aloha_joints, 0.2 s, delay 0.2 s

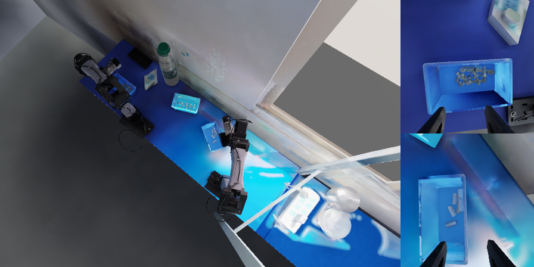R joints 25 67 48 -50 -18 -25, 205 -149 113, 17 44 -88, 82 -56 -12, 50. L joints 81 82 63 -73 20 85, 87 521 115, 32 -11 -94, -7 -99 9, 50. Camera -108 -222 1348, 19 14 -97, 60 -80 0
[1.414, 1.433, 1.096, -1.280, 0.354, 1.480, 0.54, 0.433, 1.164, 0.839, -0.865, -0.318, -0.445, 0.55]

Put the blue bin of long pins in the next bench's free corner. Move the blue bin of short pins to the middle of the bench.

[1.547, 1.705, 1.309, -1.302, 0.475, 1.596, 0.55, 0.433, 1.164, 0.839, -0.864, -0.319, -0.447, 0.54]
